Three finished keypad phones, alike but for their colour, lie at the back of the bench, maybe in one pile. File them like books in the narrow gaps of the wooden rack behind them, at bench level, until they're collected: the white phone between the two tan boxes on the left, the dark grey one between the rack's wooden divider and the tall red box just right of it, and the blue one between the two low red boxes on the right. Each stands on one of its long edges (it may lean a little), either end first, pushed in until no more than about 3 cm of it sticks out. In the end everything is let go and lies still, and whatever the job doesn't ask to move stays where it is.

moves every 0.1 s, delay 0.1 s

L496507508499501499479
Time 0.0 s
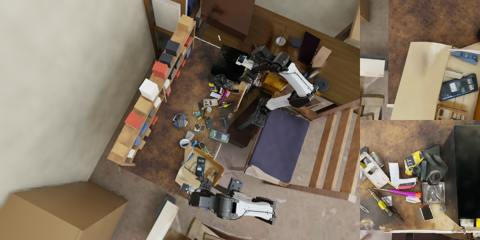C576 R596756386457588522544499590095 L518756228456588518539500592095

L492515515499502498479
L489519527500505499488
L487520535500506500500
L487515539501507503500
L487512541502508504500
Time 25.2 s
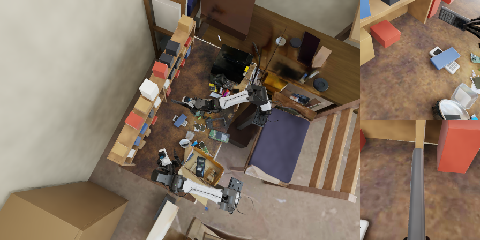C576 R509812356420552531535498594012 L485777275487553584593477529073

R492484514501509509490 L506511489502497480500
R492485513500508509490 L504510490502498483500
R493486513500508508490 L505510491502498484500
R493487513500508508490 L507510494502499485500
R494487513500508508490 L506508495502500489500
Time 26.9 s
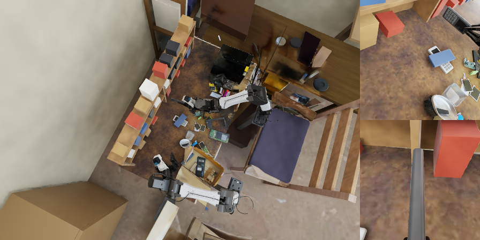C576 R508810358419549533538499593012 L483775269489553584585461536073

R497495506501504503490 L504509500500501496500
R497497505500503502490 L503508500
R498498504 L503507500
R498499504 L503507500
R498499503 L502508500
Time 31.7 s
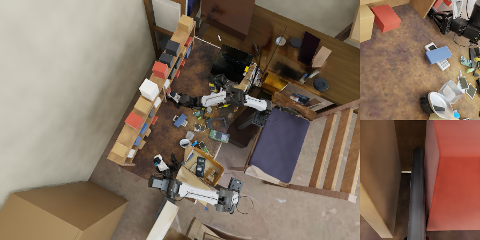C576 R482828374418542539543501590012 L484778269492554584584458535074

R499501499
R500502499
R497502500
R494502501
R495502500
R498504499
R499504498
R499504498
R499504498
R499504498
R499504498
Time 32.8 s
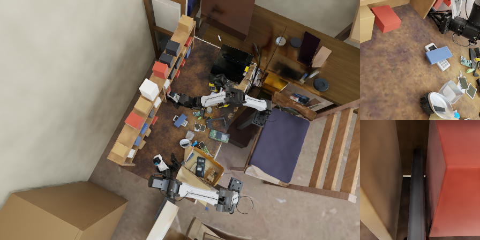C576 R481828373418541539543501590012 L484778269492554584584458535074

R499504498
R499504498
R499504498
R499504498
R499504498
R499504498
R499504498500499500515
R499504498500499500515
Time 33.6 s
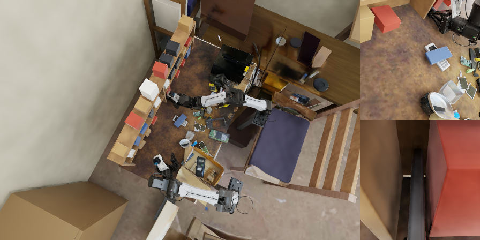C576 R481828373418542539543500590012 L484778269492554584584458535074

R499504498500499500512
R501505498
R502505498
R502506498
R505499492499498499500
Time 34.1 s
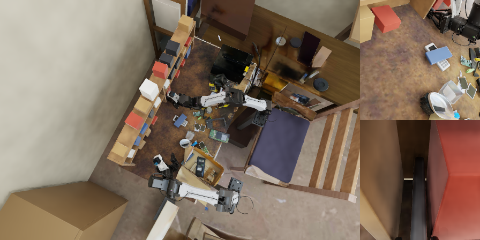C576 R480827373417540539543501590025 L484778269492554584584458535074

R508491486499496500500
R521481485498498499500
R531467485498500499500
R536442481498500499500
R536424480498500500500
R537427479499497497500
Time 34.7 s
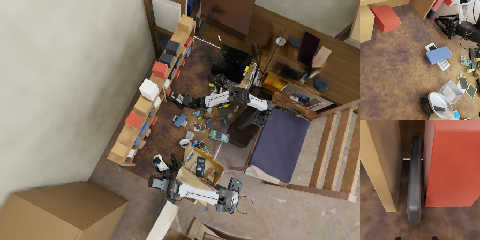C576 R489824370419545538542500591025 L484778269492554584584458535074

R539441478499494494500
R535469483500488489500
R531492486501482486500
R526509483502476484500
R524515480503472484500
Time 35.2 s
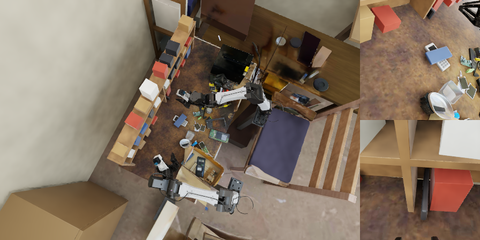C576 R498802364416546529533500594025 L484778269492553584584458535074

R521509478503470487500
R518499474502468490500
R517496471501467491500
R517497471500467492500
R518501472500467491500
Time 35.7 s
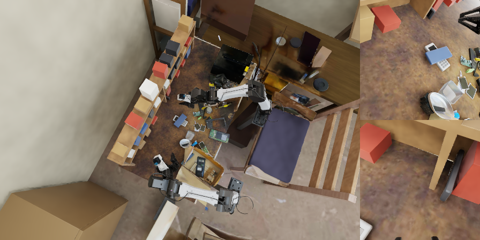C576 R503807358418557504501495600025 L484778269492553584584458535074

R518503473500467490500
R520505474500467489500
R523512474499467488500
R527520474499467485500
R531525474498467483500
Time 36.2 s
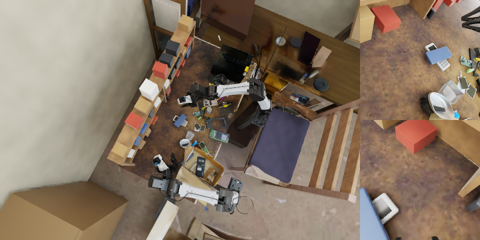C576 R505805353426563478467494594025 L484778269492553584584458535074

R532522474498467483500
R533517474498467484500
R531513472498468486500
R530512472497470486500
R529512474497475487500
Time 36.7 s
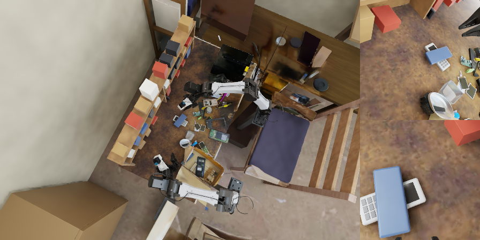C576 R508808348445572458436496577025 L484778269492553584584458535074

R526509480496482489500
R523507486496488491500
R517502490496492494500
R511500491496495496500
R509500492497496497500
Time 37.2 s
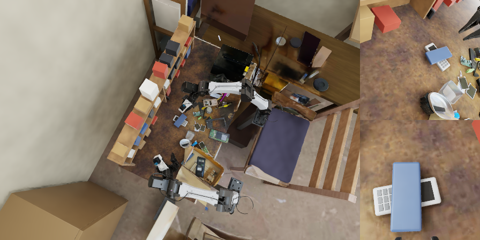C576 R510809346454575452425498567025 L484778269492553584584458535074

R509501492496496496500
R509503493496496496500
R511504493496497495500
R513505491496497494500
R514505491496497494500
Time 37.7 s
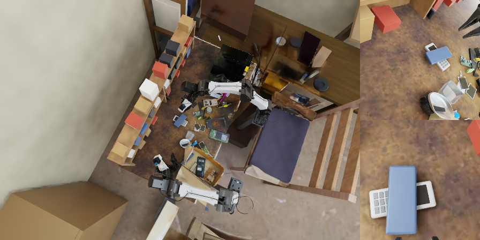C576 R508808346453574452425496566025 L484778269492553584584458535074

R514505492496497494500
R514505493496497494500
R514505492496497494500
R514505492496497494500
R514505492496497494500
R514505492496497494500
R514505492496497494500
R512505493496497495500
R509503495497498496500
R506503496498498498500
R505503497
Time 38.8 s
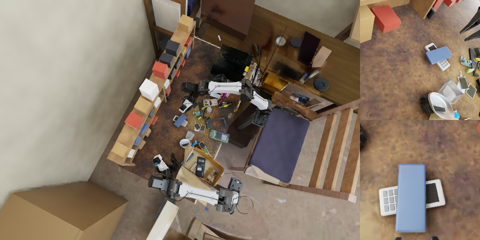C576 R511808345457574449424500565025 L484778269492553584584458535074

R504502497
R503503498
R504503498
R503503498
R504503498
R503503498
R503503498
R503503498
R503503499
R503503499
R503514494499500497540
R502525489498501496540
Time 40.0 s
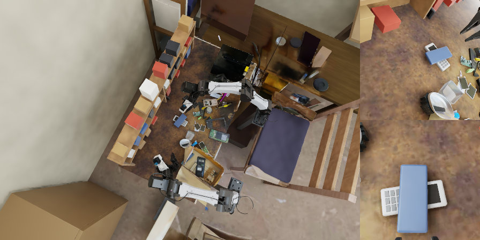C576 R511808345457574448423500564034 L484778269492553584584458535074

R498536486499503496531
R493540483500504498510
R490532485501504499505
R488526490502504501500
R487520495503504502500
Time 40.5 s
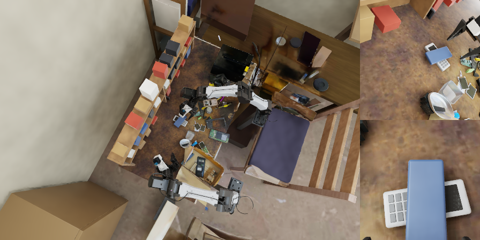C576 R511820339460575447423505564074 L484778269492553584584458535074

R489519497503504502500
R492520497503504501500
R495516497502503500500
R494513497502503500500
R493511498502503500500
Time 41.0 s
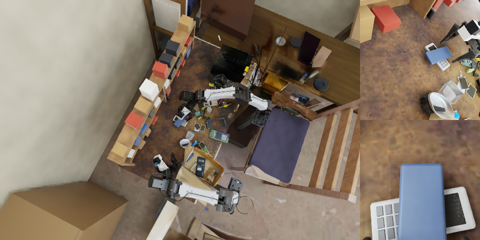C576 R508825337458575448424502565074 L484778269492553584584458535074

R492511497502502500500
R492510496
R493503496501501502500
R495497497500500502500
R495496498
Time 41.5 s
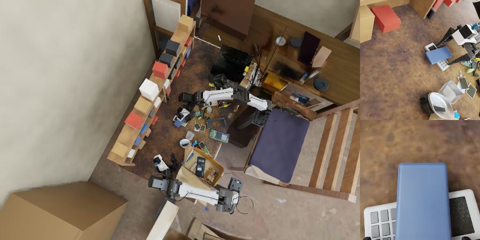C576 R508829336459575448424503565074 L484778269492553584584458535074

R496496498
R496496498
R497497498
R497497498
R497497498
R497497498
R497497498
R497497498
R497497498
R497497498
R497498499
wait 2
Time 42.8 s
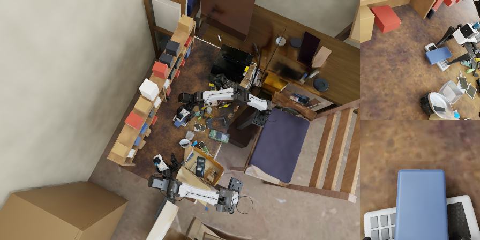C576 R507827335458574448424502565074 L484778269492553584584458535074

hold
R500502501
R500502501
R500502501
R500502501
R500502501
R500502501
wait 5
R500501501500500500460 L500500500500500500478
R500501501500500500460 L500500500500500500478
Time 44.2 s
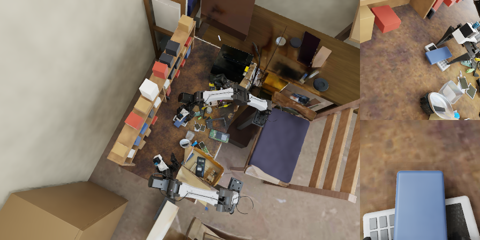C576 R506827335458574448424502565065 L484778269492553584584458535069

R500501501500500500460 L500500500500500500487
R501501500500500500460
R501501500500500500460
R501501501500500500460
R501489502502499503490 L504501506501503500500
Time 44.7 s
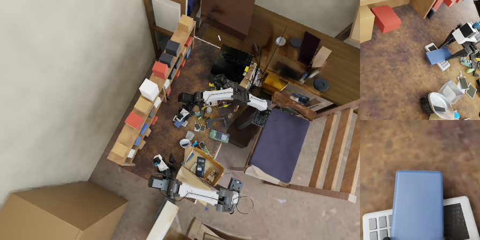C576 R506827335457574448424502565044 L484778269492553584584458535052

R501477503505497507490 L506501512502505500500
R502462501507494512490 L508501517503506499500
R503448500508492516490 L508500520504507498500
R501439498508491518490 L509499521504506497500
R497428499508488523490 L510499522504507497500
R497426500509486526490 L512499523504507496500
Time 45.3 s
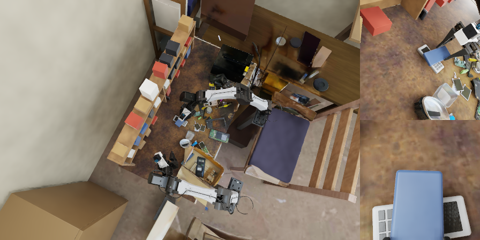C576 R507821336454574450421492561044 L486778274497551586585456529052

R499439500508488522490 L510499520503505496500
R500440501507488522490 L511500521503506496500
R499439501507488524490 L511500522503506496500
R500445501505489521490 L509500519503505497500
R500442498505488524490 L511501521503506496500
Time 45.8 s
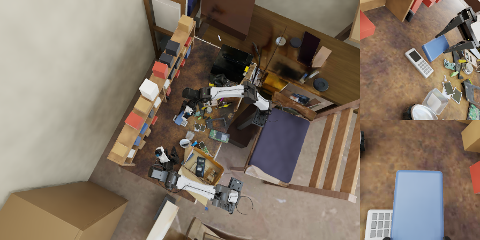C576 R506806337446568450418470549044 L489778281504548588585452522052

R499440498506486527490 L512500523504507496500
R501445498508485530490 L512500527504508496500
R502447499509484532490 L514501529504509495500
R504451499510484533490 L515501529504509495500
R504452498510483534490 L515500528504509495500
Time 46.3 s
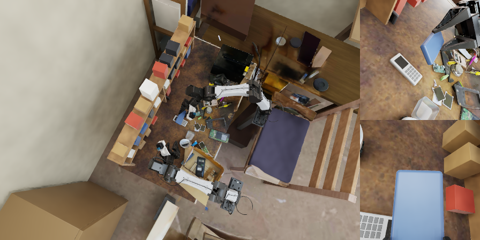C576 R505797336439558447422448534044 L492779290513544589585449512052

R504454499510484533490 L516500527504508495500
R504455499510484532490 L515500527505508495500
R505457500509487529490 L514500527504508495500
R506459500508488526490 L510500528505508496500
R506462500507491522490 L510502530504506497500
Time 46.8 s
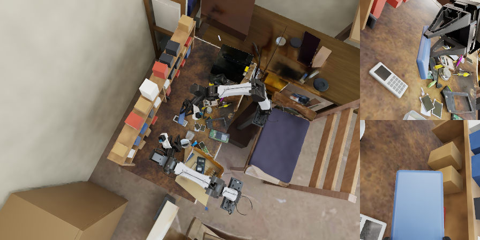C576 R505792336434547442434426515044 L496779300524539589584446501052

R505464500505492519490 L511505531502505497500
R502475499503495513490 L513507535501503499500
R499484498502497509490 L513509538
R499486498501499507490 L508507528
R500487498501499506490 L505515522499498501500
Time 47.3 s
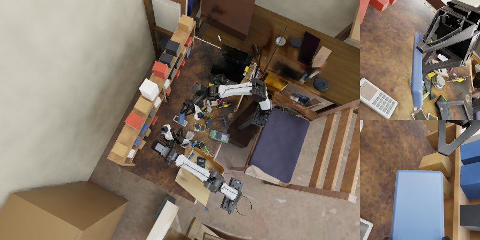C576 R505790336432543440442419509044 L501780312531536588583444494052

R501488500501499505490 L501518517498497501500
R501489501501499504490 L500523515497497501500
R502490501501499504490 L499518514498497502500
R502489500501499504490 L501517514498498502500
R502489500501499504490 L502518513497499501500
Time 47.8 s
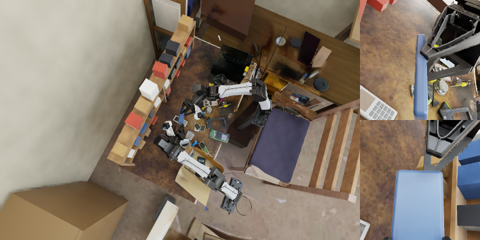C576 R504790336432542440443418509044 L502784318529536588583444495052

R501489501501499504490 L502512510
R501489501501499504490 L501507507499499501500
R501489501501499504490 L501500505500500502500
R502490500501499504490 L501497505501500502500
R502490501501499504490 L502497505
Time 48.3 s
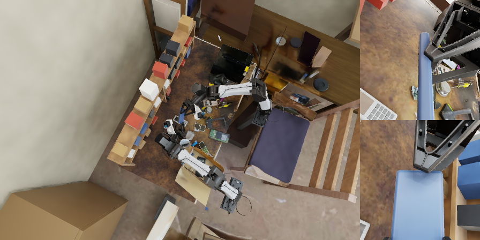C576 R504790336432542440443418508044 L503786320530537588583444496052

R502490500501499504490 L502497505
R502490500501499504490 L502497504
R502490500501499504490 L502497504
R502490500500499503490 L502497504
R502490500500499503490 L502497504
R502490499500499503490 L502497504
R502490499500499503490 L502497504
R502490499500499503490 L502497504
R502490500500499503490 L502497504
R502490500500499503490 L501498503
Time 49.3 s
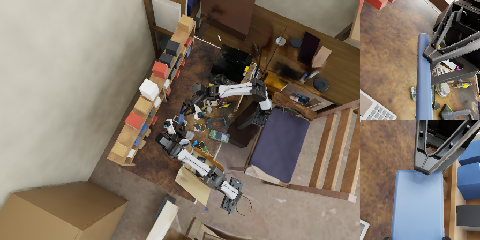C576 R504789336431542440443418508043 L503786320530537588583444495052

R502490499500499503490 L500498501
R502490498500499503490 L499498500
R502490499500499503490 L499499499
R502490499500499503490 L499499499
R502490499500499503490
R502490499500499503490 L499499499
R502490499500499503490
R502491499
R502491499
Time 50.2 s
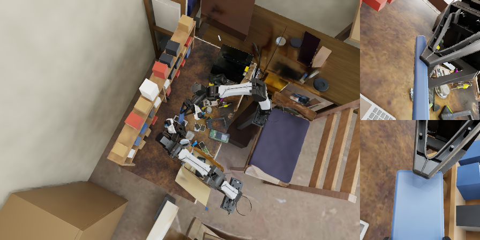C576 R504790336431541440444418508043 L504786321530536588583445495052

R502490499
R501490499
R502490499 L500499499500500501460
R501491500 L500498499501500500460
R501491500 L500498499501500500466
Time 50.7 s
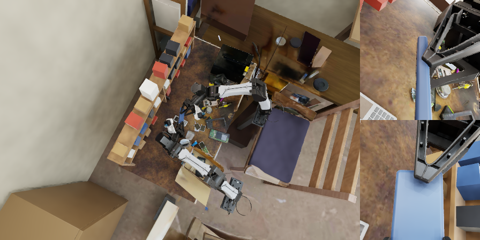C576 R504790336431541440444418508043 L504786321530537588583445495024

R502491499 L499499499500500500487
R502491499 L499499499500500500489
R502491499 L499499499500500500489
R502491499 L499499499500500500489
R502490499
R501491499
R501491499
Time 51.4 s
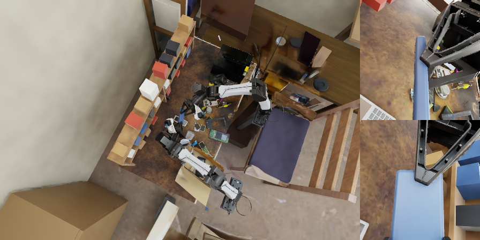C576 R504789336431541440444418508043 L504786321530536588583445494012

R501491499
R501491499
R501491499
R501492499
R501492499
R501493499
R501494499
R501494499
R501494499
R501494498
R500494499
R500494499
R500494499
R500494499
R500494499
R500494499500500502524
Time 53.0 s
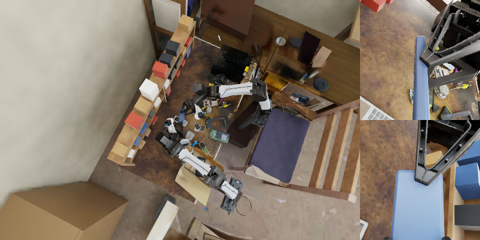C576 R504789336431541440444417508043 L504785321530536588583445494012

R500494499500500501524
R500494500500500502522
R499503502
R498514502501501497500
R497520503501502495500
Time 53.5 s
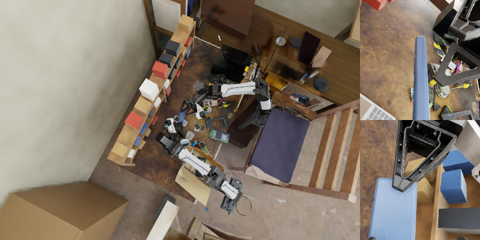C576 R505782335430536439449414507066 L504786321530537588583445495012

R497521503501502494500
R506516508500501494500 L501494501501500502490
R514512513500501494500 L501488501502500504490
R525508518498500491500 L500485500503500509490
R532506523495501489500 L498482499505501513490
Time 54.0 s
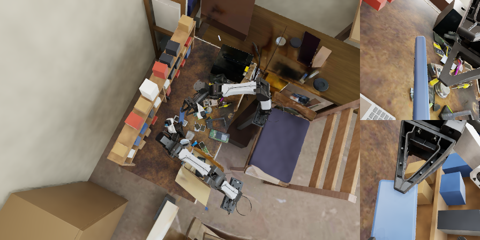C576 R507781336431536437450414506066 L504786321530537588583445495012

R526508522492501486500 L499481500507503521490
R520514517490502484500 L501479500509505527490
R510523512487502481500 L502478500511507531490
R505527510485502479500 L502477500511508533490
R503530510485502479500 L502478500512508535490
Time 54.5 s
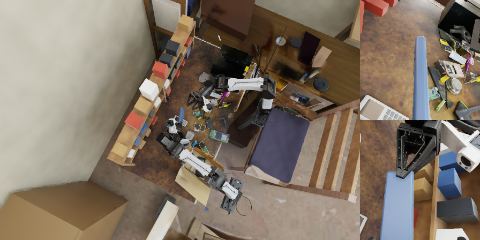C576 R515776343433534434445418513066 L504786321526538589592462489012

R501533511485502478500 L502479500511508535490
R500537511485502477500 L503480500511508535490
R501541511485502476500 L502479501511508536490
R502538511485503477500 L503479501512508536490
R503533511485503478500 L502478501512507536490
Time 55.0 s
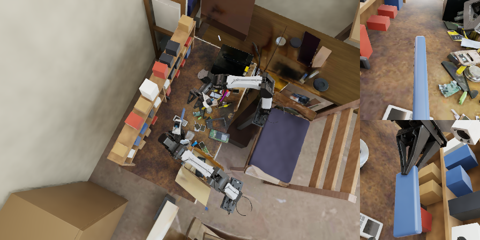C576 R517777346437533429435428524066 L504786320522538590597496478012

R500531511486504480500 L502478501512507536490
R498531512487504480500 L501478501512507536490
R490534500489503482500 L501478501511507535490
R483537488492502484500 L502478501511507534490
R485536488494502486500 L502479501509505526490
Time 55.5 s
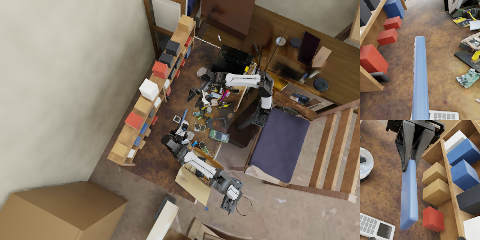C576 R518779348440530426429438533066 L505786319517536592590532471012

R482535485497503490500 L502480501507504521490
R480534488499504492500 L502481500506503518490
R477535490500505493500 L503482499506503516490
R478540493501506492500 L504483499505503514490
R482538497501505491500 L503486500504502511490
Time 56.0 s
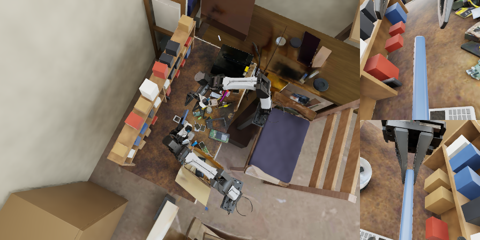C576 R514780341441528424428440534066 L505786319515535592581549468012

R487534501501505491500 L502488500503501508490
R490531502500504491500 L502492500503501505490
R492531502500504491500 L502493500502500504490
R493531501500504491500 L502495500502500503490
R493531500500503491500 L502497500
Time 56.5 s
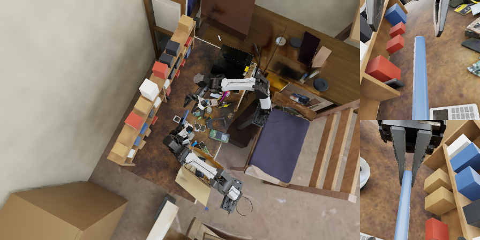C576 R513781340441528425428439533066 L505787319515535593578553467012

R494531500500503490500 L502496501
R494532500500503490500 L501494501
R494532501500503490500 L501492501
R494532501500503490500 L501493501
R494532501500503490500 L501493501
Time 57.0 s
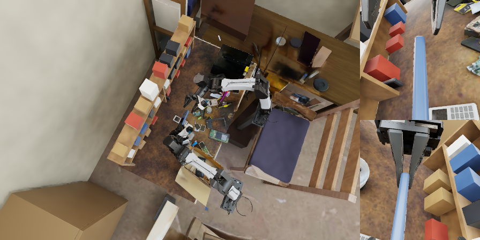C576 R513781339441528425428438533066 L505788319515534593578553468012

R494532501500503490500 L501493501
R494532501500503490500 L501493501
R494530501500503491500 L501493501
R496522502500503492500 L501493501
R498510502500502496500 L501493501
R499502501 L501493501
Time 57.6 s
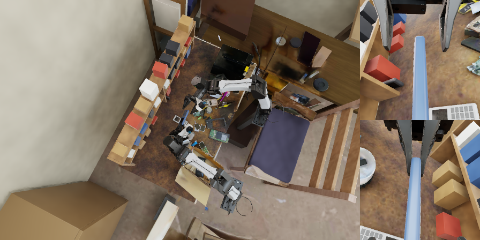C576 R512789339442533425425444534067 L505788319515534593578553468012

L501494500
L502494500
L502494500
L501493500
L501493500
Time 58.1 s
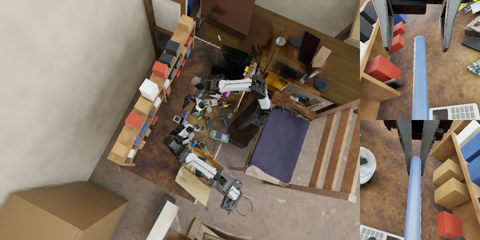C576 R512789339442533426424444535067 L505788319515534593578554468012

L501493500
R500501500 L501493500
R501502500 L501493500
R501502500 L501493500
R501502500 L501493500
R501502500 L501494500
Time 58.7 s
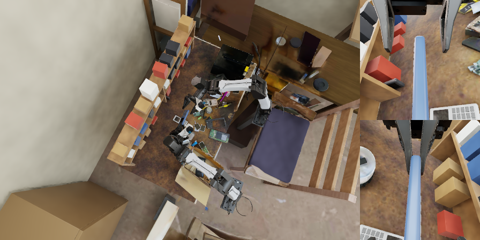C576 R512789339441533426424445535067 L505788319515534593577555468012

R501502500 L501496500
R501502499
R501502499
R502502500
R502502500
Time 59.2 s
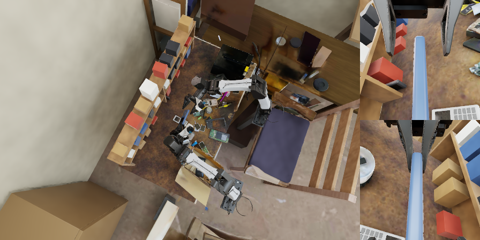C576 R512789339441533426425444535067 L505787319514533593577555468012

R502503500
R502502500
R502502500
R502502500
R502502500
R502502500
hold
R500499500500500500460
R500498500500500500460
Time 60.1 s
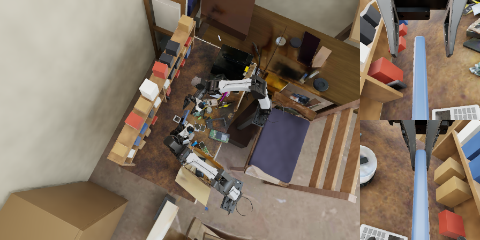C576 R512790339442533426424445535057 L505787319514533593577555468012

R500498500500500500460
R500498500500500500473
R500498500500500500483
R501498499500500501490
R501498499500500501490
